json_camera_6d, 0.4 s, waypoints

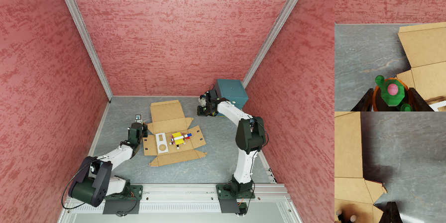R 225 17 972, -32 26 91, 94 3 33, 0. L -168 94 883, 1 -39 92, 100 2 -1, 52. Camera 869, 2 -64 -77
{"right": {"position": [0.225, 0.017, 0.972], "rotation": [-0.058, -0.965, 0.256, 0.944, 0.030, 0.329], "gripper": 0.000}, "left": {"position": [-0.168, 0.094, 0.883], "rotation": [0.014, -0.922, -0.387, 1.000, 0.017, -0.005], "gripper": 0.052}}

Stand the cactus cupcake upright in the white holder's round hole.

{"right": {"position": [0.225, 0.017, 0.972], "rotation": [-0.057, -0.965, 0.255, 0.944, 0.031, 0.328], "gripper": 0.000}, "left": {"position": [-0.039, 0.190, 0.838], "rotation": [0.000, -0.926, -0.377, 1.000, -0.009, 0.022], "gripper": 0.049}}
